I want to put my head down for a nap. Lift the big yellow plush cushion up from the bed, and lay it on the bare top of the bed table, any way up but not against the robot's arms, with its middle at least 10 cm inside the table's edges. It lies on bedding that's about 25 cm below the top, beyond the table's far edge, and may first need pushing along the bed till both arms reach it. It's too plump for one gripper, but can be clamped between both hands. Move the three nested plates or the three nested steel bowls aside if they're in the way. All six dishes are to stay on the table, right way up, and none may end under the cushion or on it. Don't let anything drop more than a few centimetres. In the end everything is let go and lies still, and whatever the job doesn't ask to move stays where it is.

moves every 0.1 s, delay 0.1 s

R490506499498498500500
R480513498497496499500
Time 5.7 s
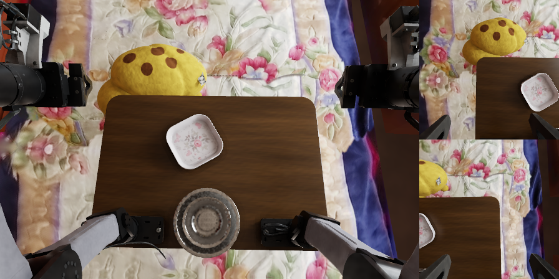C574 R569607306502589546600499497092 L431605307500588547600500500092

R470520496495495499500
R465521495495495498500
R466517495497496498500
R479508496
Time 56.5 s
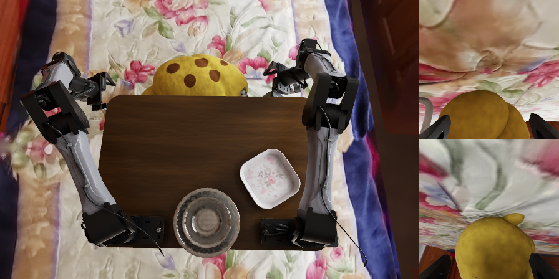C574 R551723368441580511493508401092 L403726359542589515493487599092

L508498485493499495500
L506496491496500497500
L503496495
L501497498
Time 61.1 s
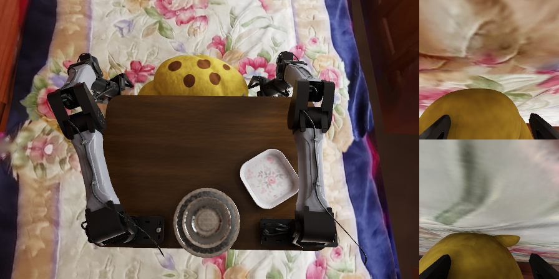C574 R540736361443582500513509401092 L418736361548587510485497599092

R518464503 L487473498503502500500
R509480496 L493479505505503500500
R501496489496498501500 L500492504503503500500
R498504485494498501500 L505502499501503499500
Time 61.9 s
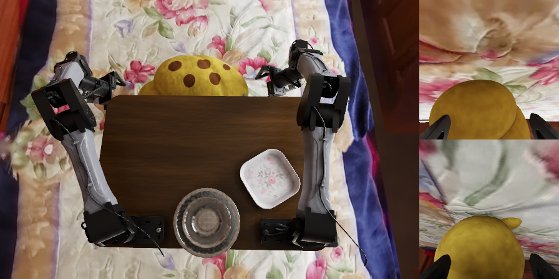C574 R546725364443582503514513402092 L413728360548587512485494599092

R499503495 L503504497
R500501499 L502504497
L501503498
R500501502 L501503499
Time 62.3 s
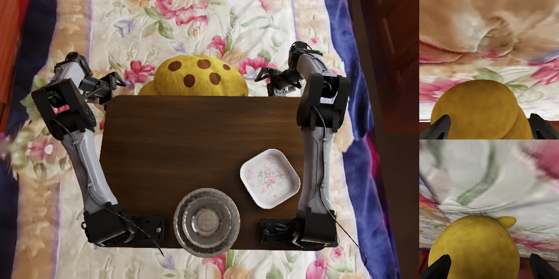C574 R546725362443582500515511402092 L413728360548587512485494599092

R500503502 L501503499
R500504500 L500502499
R500503500 L500502499
R500504499 L500502499
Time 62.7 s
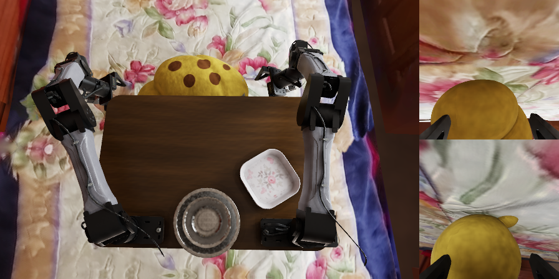C574 R546724363443582501515512402092 L413728360548587512486494599092

R500504499 L500502499
R500504499 L500502499
R500505499 L500502499
R500504499 L501502499
R500503499 L500502499
L500502499
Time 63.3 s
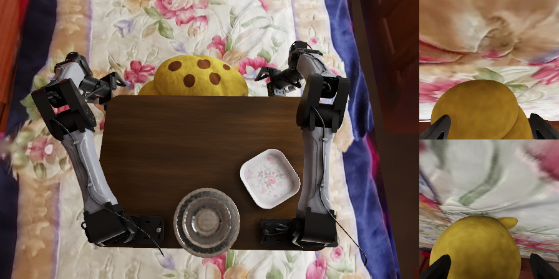C574 R546725363443582501515511402092 L413728360548587512486494599092

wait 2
R495506502500502500500 L504509498499501500500
R491513503499503501500 L507517497498502500500
R483524506498506501500 L512530493496503500500
R476534508497509501500 L517541491494504500500
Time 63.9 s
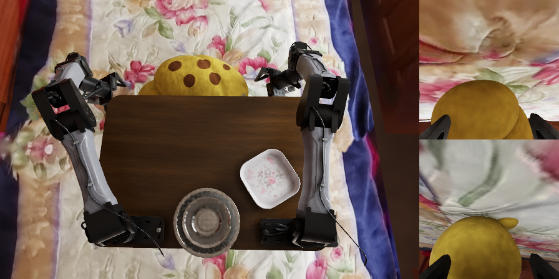C574 R546727363442581501514511402092 L414729359549587511486495599092

R472534511497509501500 L520543490494505500500
R468528513498509501500 L519539490494506500500
R470516514500507501500 L518525493495504501500
R473507511501505501500 L516514497497503502500
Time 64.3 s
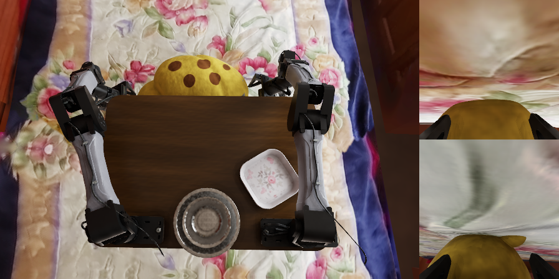C574 R539739363441581501507506400092 L420742356551586505489500599092

R476501511502504500500 L517507499498502502500
R476501510502503500500 L520507499
R476500505501501502500 L523505499498501499500
R476499501500500503500 L527503499498501496500
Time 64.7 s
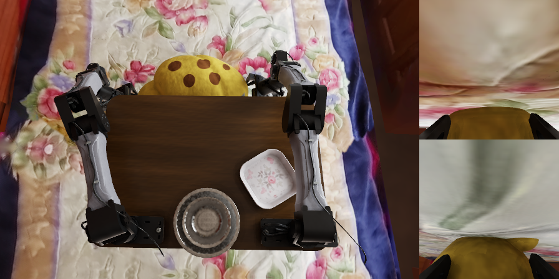C574 R535740365441581503503506400092 L422744356549587503492501600092

R472495501501498505500 L529499501499501494500
R468491502502497507500 L527496501499500493500
R465483504503496508500 L530489504500501491500
R462475507504495509500 L535481506500501489500
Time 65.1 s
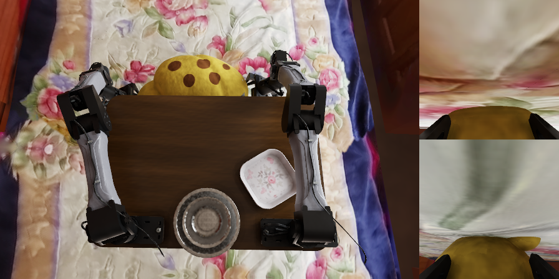C574 R534740365441580503502505400092 L424745356549587503492501600092

R461465510505495510500 L539471511501502488500
R459454513506494511500 L542460515502502487500
R460440519508494511500 L545446521504503488500
R461441519508494510500 L544447521504504488500
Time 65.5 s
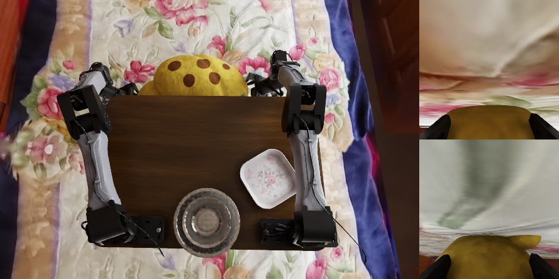C574 R534740365440580503501505400092 L424744356549587503490502600092

R461442518508493510500 L542451521505504488500
R461429523510493511500 L545442526507505488500
R461433520510493511500 L544446523506505488500
R461437517509493511500 L544449521506505487500
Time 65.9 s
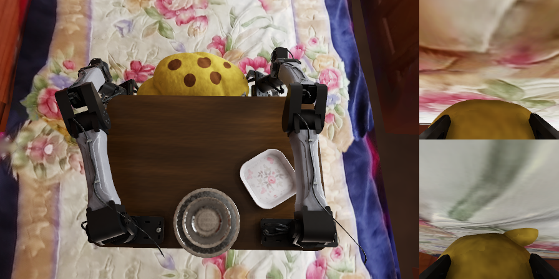C574 R534736367440580505500507400092 L425740358549587504490501599092

R462426522512493511500 L545437527509505487500
R462434517510493511500 L545444523508505487500
R463424520512493511500 L547431530510506488500
R463432517511493511500 L546438528510506488500
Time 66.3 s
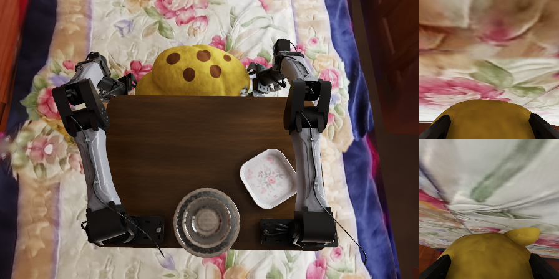C574 R534728372440579509500512401092 L425734362548587507490498599092

R463441512509492511500 L545446523509506488500
R463432516512492511500 L546436528511506488500
R462439512510492511500 L545442524510506487500
R462441511510492510500 L545447523509506487500
